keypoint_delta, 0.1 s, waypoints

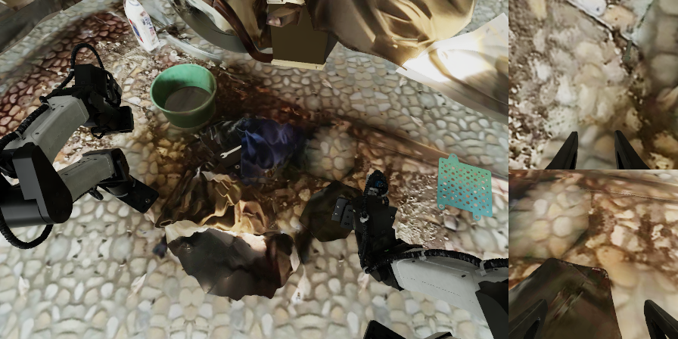R 268 684 265, 19 61 77, 97 -2 -22, 93. L -395 660 498, -5 91 41, 99 0 13, 34. Camera 718, -1 88 47, 100 2 0

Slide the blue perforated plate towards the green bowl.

R512488504500485511508488504 L500501500497499499506500500
